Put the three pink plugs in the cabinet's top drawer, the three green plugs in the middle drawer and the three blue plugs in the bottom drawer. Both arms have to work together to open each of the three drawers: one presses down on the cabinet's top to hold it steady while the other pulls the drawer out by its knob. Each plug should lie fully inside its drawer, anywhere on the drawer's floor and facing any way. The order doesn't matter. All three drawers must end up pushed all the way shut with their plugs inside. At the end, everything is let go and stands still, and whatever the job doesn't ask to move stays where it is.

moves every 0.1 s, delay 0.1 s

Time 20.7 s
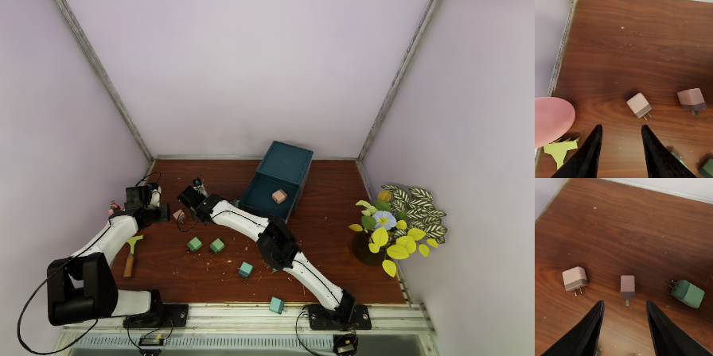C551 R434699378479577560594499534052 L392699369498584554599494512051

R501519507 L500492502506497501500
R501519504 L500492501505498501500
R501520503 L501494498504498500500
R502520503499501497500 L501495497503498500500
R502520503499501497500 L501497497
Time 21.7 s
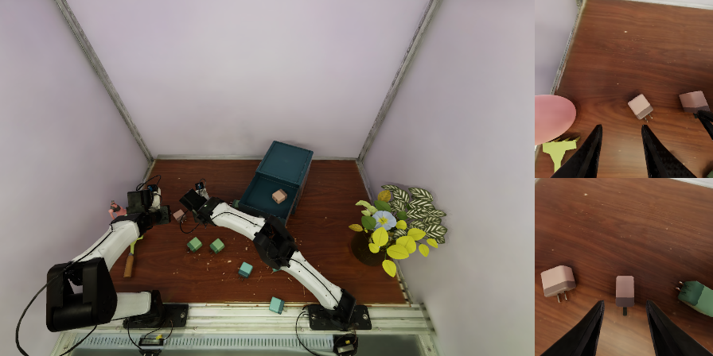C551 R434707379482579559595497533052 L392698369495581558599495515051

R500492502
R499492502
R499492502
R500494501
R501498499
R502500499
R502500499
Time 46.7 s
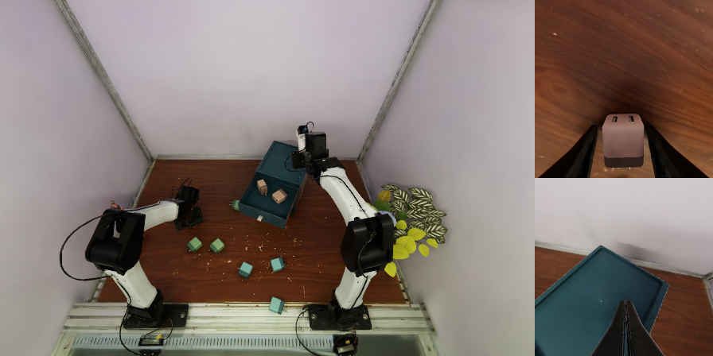C551 R530655412485558580598497520000 L414722371491596528591496541064

L501497502501499500460
L501497502501499500460
L501497502501499500460
L501497502501499500460
L501497502501499500460
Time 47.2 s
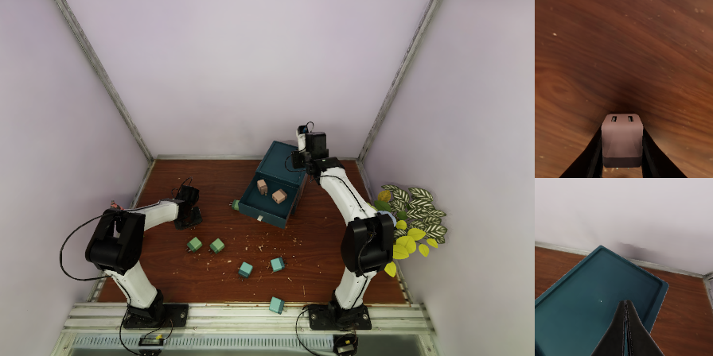C551 R530655412485558580598497520000 L414722371491596528591496541041

L501497502501499500460
L501497502
L500497502
L500497502
L500497502
L500497502
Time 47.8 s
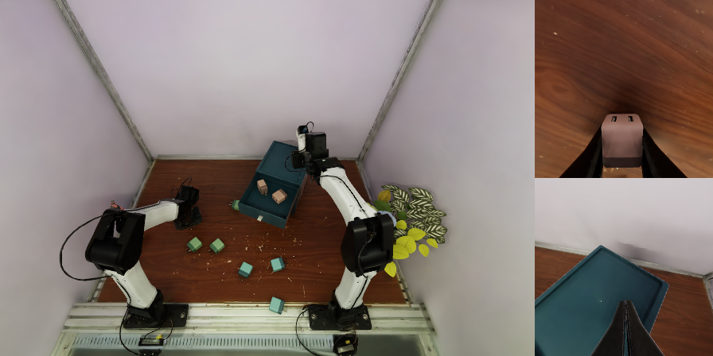C551 R530655412485558580598497520000 L414722371491596528591496542041

L500497502
L499497502
L499498501
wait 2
L499487494497500501490
L498475487494500501490
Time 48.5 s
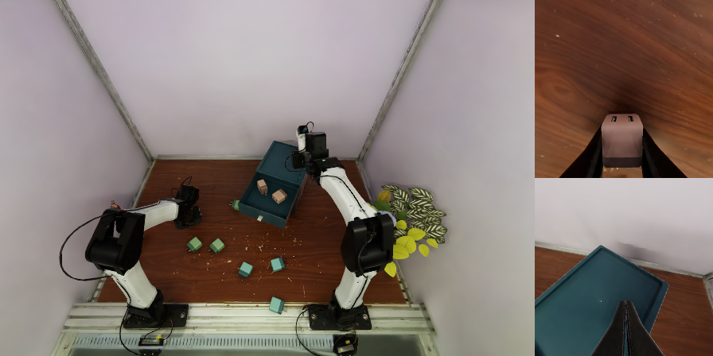C551 R530655412485558580598497520000 L414721371491596528591496542041

L499458485494501501490
L500447485495502501490
L508436484496505502490
L515431483497508503490
L527431482498512504490
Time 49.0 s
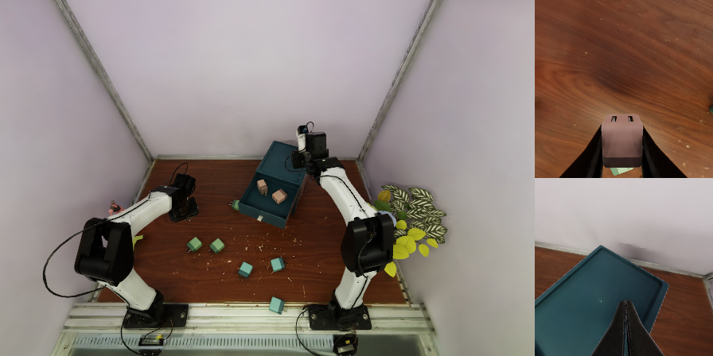C551 R530655412485558580598497520000 L415702370491596528591497541041

L532433482500514504490
L539443482500516504490
L544450483499517504490
L549456485500520504490
L553458488502521504490
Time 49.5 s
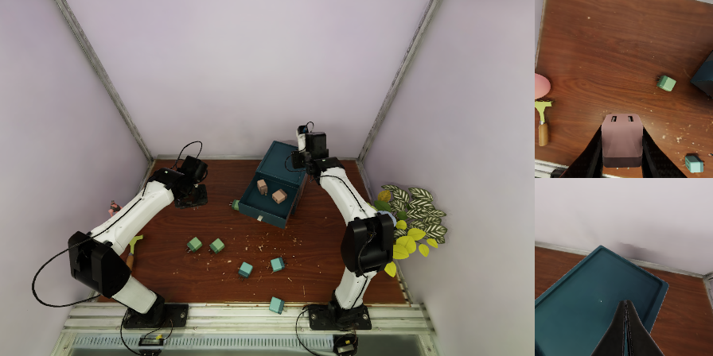C551 R530655412485558580598497520000 L433673368496593536598496521041

L557468490502522505490
L561474492503523505490
L565479494504523505490
L568481496506524504490
L576485503510524501490
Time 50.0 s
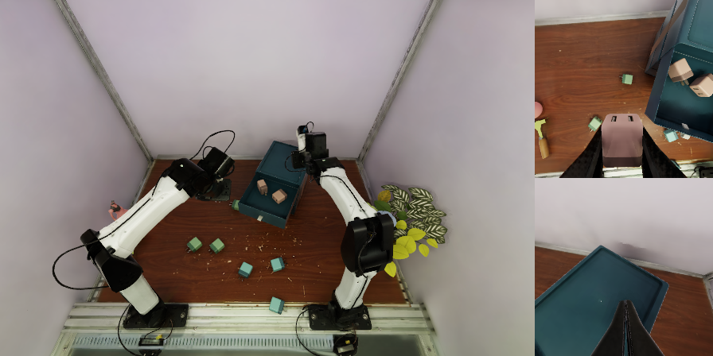C551 R530655412485558580598497520000 L460655366509589545599495491041

L582488508512524499490
L575509510509521498490
L566526511506518498490
L537537511499510501490
L518540511493504503490
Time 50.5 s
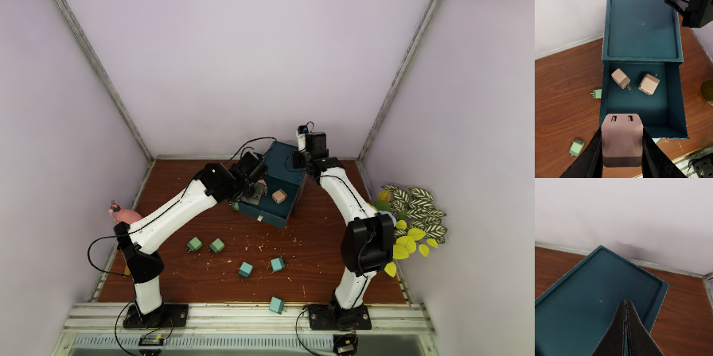C551 R530655412485558580598497520000 L488654366523584550593496464041

L509530510493501502490
L505520507495501501490
L504509504
L504504503
L504504503
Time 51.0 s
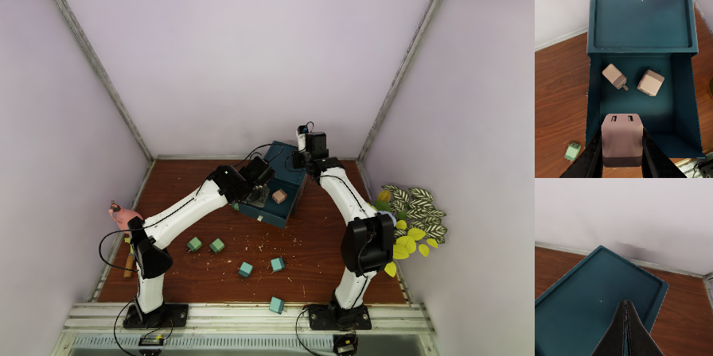C551 R530655412485558580598497520000 L490662368520587545593497464040

L504504503
L504504503
L504504503
L503504503
L503502502
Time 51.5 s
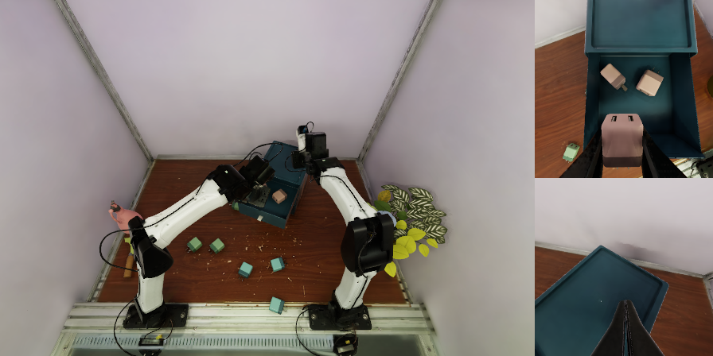C551 R530655412485558580598497520000 L491663368522587544593495463041

L501501502
hold
hold
hold
hold
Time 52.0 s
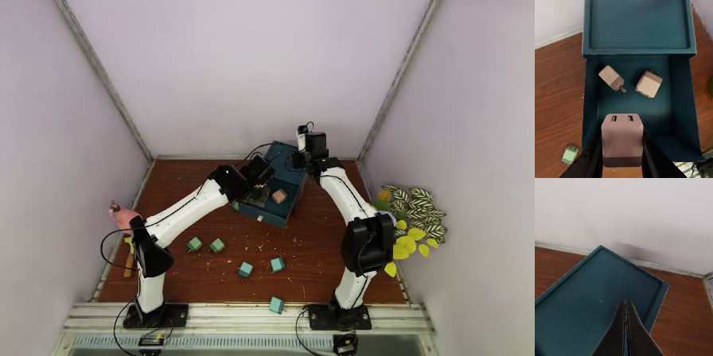C551 R530655412485558580598497520000 L492663368522587544593495462041

hold
L502503501
L504505503501500500490
L502505501500500500490
L500504497498500501490
L498520497491501504490
L498535498485502506490
L500547503482502508490
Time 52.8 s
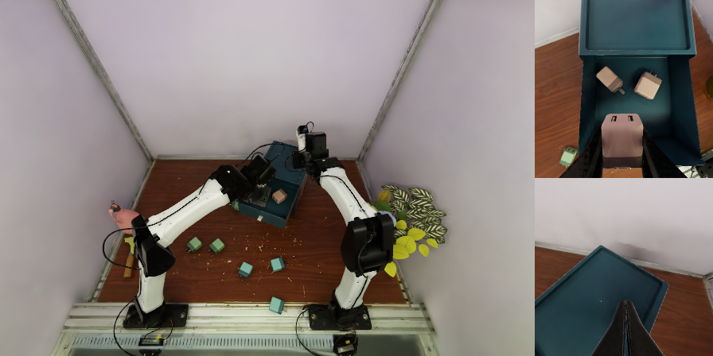C551 R530655412485558580598497520000 L493665369523588542592494462041

L500550505481502509490
L501537503485501507490
L500524501489500504490
L499507497495500502490
L499497497500500501490
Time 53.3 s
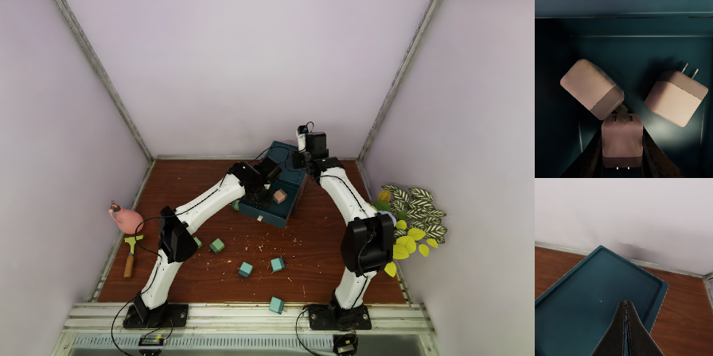C551 R530655412485558580598497520000 L494682374515595526593495463041

L499496497
L498496497
L499496498501499501514
L500495499502499500511
L499482499507498498510
L499469497513497497500
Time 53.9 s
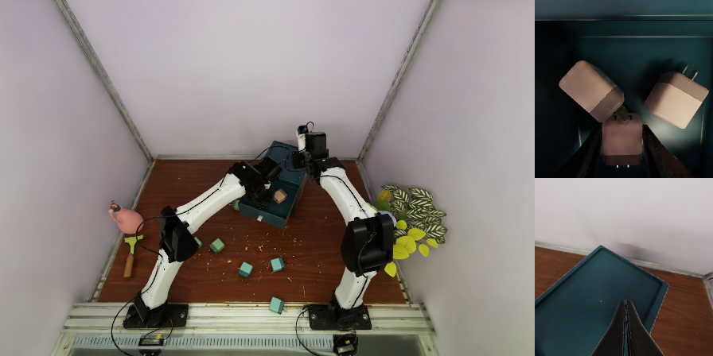C551 R530655412485558580598497520000 L495682375516595527593495463051

L494458490515497496500
L491445486517497494500
L492437483517497493500
L490438483516496493500
L493438478521494489500
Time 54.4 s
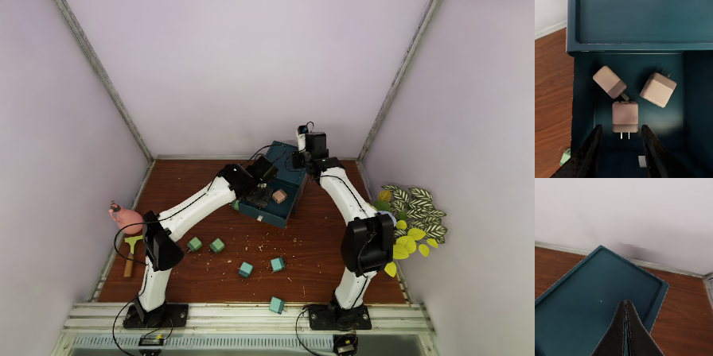C551 R530655412485558580598497520000 L492668372520589541593496463051

L495438470526493485500
L497450459534492480500
L499456455540492475500
L497483456540494476500
L498499463539495477500
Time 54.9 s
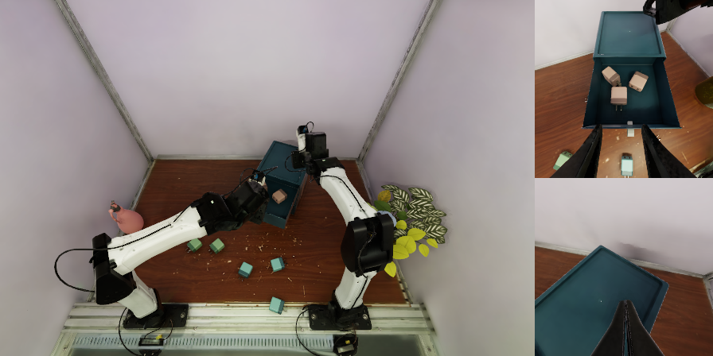C551 R530655412485558580598497520000 L490656354531568567592496462051

L502517478532496483495
L505526489525498488495
L507513507514498491500
L507504519506498494500
L506493518503498495500
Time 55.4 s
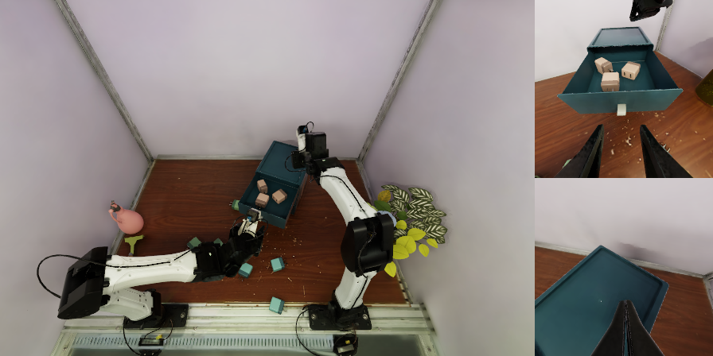C551 R530655412485558580598497520000 L490671344538544581591499459047

L504492511501499497500
L505490502501501497500
L505491499501501497500
L503494499
L503495499
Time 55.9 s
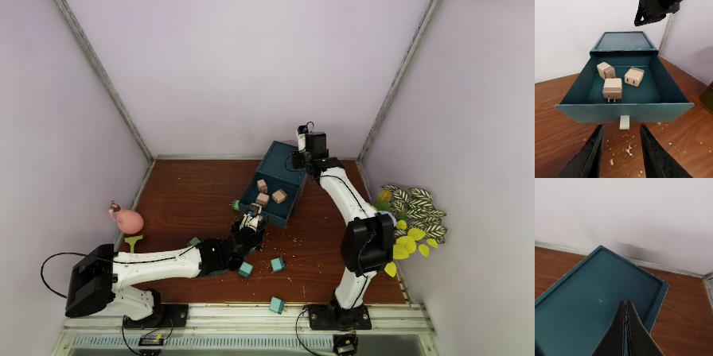C551 R530655412485558580598497520000 L490671348537543583592497460047

L503495499
L502495499
L502497499
L501498499
L501498499
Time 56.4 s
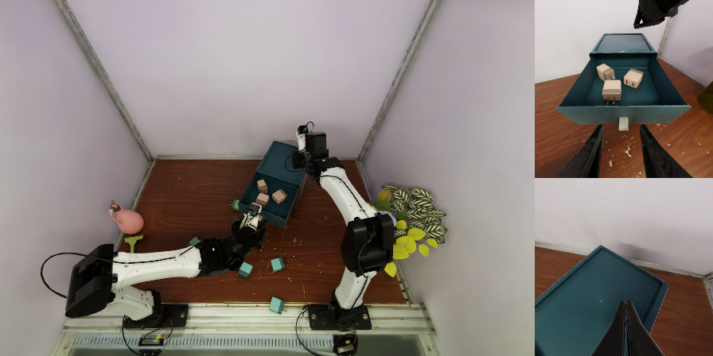C551 R530655412485558580598497520000 L491670348537542583592496460047

hold
R499512498495499499500 L507499507501502499500
R498524497490499498500 L514499515501504499500
R498523500493499498500 L518500525501504499500
R499518504497500500500 L517503533
R499515503 L517504539500502501500
R499515502 L518504543
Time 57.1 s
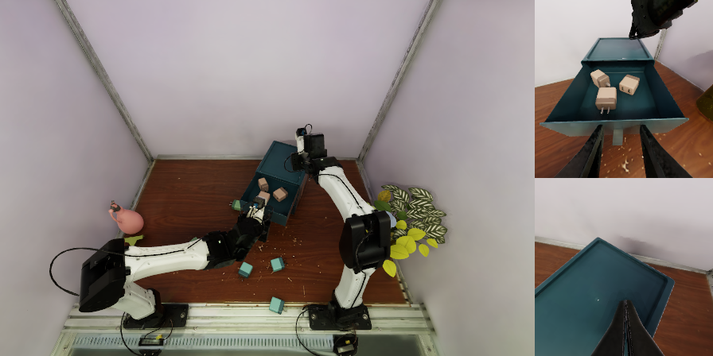C551 R530660413486562578598497520000 L496669356540541582591495458047

R499519501 L518504546
R499518501 L517506546499502502500
R499518501 L516508545498501503500
R499520500499500500500 L515510545498501504500
R500521497497500499500 L513511541498501504500
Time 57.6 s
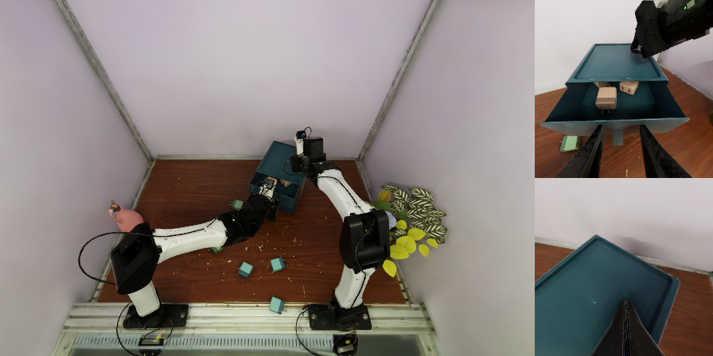C551 R530663414486560579598497520000 L504669375540541582591496458047

R501521493494500499500 L510511537498501504500
R501521492493500499500 L507511528498500503500
R501521492493500499500 L504511521497500502500
R501521492493500498500 L502511516497499502500
R501521492493500498500 L502510516498499502500
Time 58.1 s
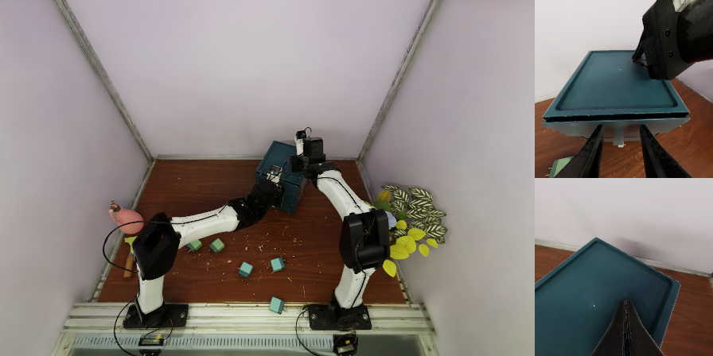C551 R530663414486558580598497520000 L509669387540541582591496458047

R501521492493500499500 L500508512499498501500
R501521492493499499500 L498506507499498500500
R501521492493499499500 L496506506
R501520492493500499500 L497506506
R501520492493500499500 L497506506
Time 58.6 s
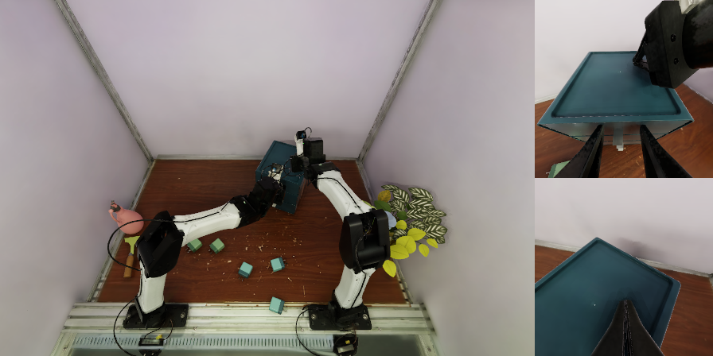C551 R530663414486558580598497520000 L509669389539541582591496458047

R501520492493500498500 L497506506
R501518493493500499500 L497506506500498500500
R501518493493500499500 L496505506
R501519493493500498500 L493500496501496497500
R501520492492500498500 L489496486502495495500
R501514491492500498500 L486503477503495494500
